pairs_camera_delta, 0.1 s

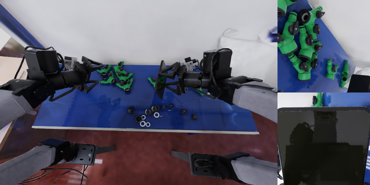R 111 -57 476, -80 -11 59, 44 56 70, 81. L -181 -82 485, 58 -29 76, 44 -68 -59, 92. Camera 548, -4 -43 -90

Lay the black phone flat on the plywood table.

R: position x=-53 y=-43 z=-26 rotation rx=+8.0 ry=-13.5 rz=+4.3 grip=-15 | L: position x=+46 y=-24 z=-18 rotation rx=+4.3 ry=+12.8 rz=-9.0 grip=+1
